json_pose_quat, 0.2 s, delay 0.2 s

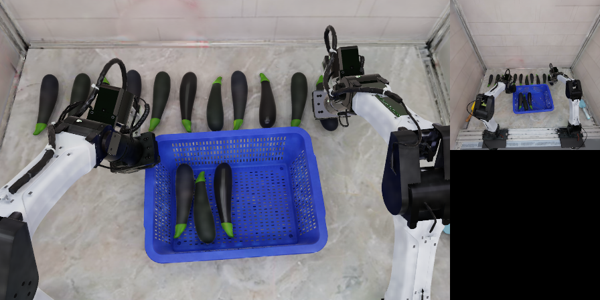R 532 -251 19, 40 3 -92, -7 100 0, 39. L 356 164 98, 23 -35 -91, -5 93 -37, 13. Camera 0 7 883, 43 0 -90, -1 -100 0
{"right": {"position": [0.532, -0.251, 0.019], "rotation": [0.203, -0.035, 0.978, 0.006], "gripper": 0.039}, "left": {"position": [0.356, 0.164, 0.098], "rotation": [0.109, -0.048, 0.976, -0.184], "gripper": 0.013}}

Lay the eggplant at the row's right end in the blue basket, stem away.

{"right": {"position": [0.534, -0.254, 0.059], "rotation": [0.205, -0.035, 0.978, 0.010], "gripper": 0.033}, "left": {"position": [0.356, 0.164, 0.099], "rotation": [0.109, -0.048, 0.976, -0.185], "gripper": 0.007}}
